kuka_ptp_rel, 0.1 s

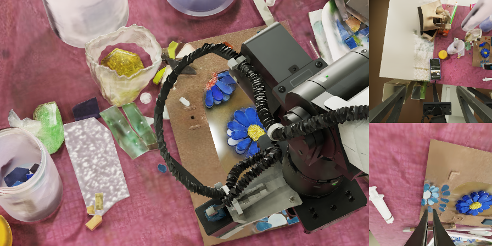R joints 15 107 70 -54 0 -80, 316 -146 32, -1 -1 -100, 100 8 -1, 9. L joints 12 78 99 -83 6 11, 280 272 306, 47 0 -88, 0 -100 0, 94. Camera 150 46 772, 36 -14 -92, -35 -94 0

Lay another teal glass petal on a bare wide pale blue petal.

R: PTP_REL {A1 0.05, A2 0.28, A3 -0.04, A4 0.20, A5 0.02, A6 -0.38}
R: GRIP(3.4)
